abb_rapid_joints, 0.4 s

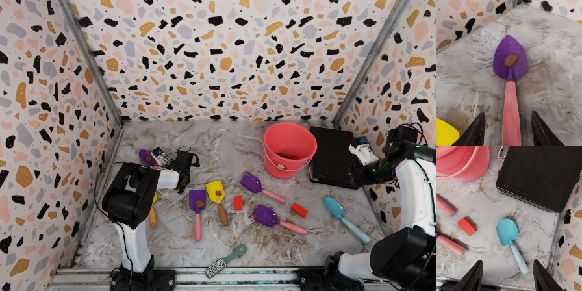R joints -24 79 79 -74 -9 -34, 262 -401 225, 34 3 -94, 17 -98 3, 56. L joints -18 110 52 2 -49 -46, 417 304 60, 60 60 -53, 71 -71 -1, 47. Camera -138 67 871, 65 -1 -76, -1 -100 0
T_ROB_R: MoveAbsJ [-23.9,78.9,79.1,-74.1,-8.9,-33.8], vmax, fine, tool0;
T_ROB_R: g_MoveTo 55.8;
T_ROB_L: MoveAbsJ [-18.1,109.8,52.0,2.0,-49.0,-45.5], vmax, fine, tool0;
T_ROB_L: g_MoveTo 47.0;

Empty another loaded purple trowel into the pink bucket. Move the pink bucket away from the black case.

T_ROB_R: MoveAbsJ [-13.6,80.3,83.0,-59.7,-2.8,-7.0], vmax, fine, tool0;
T_ROB_R: g_MoveTo 56.2;
T_ROB_L: g_MoveTo 46.1;
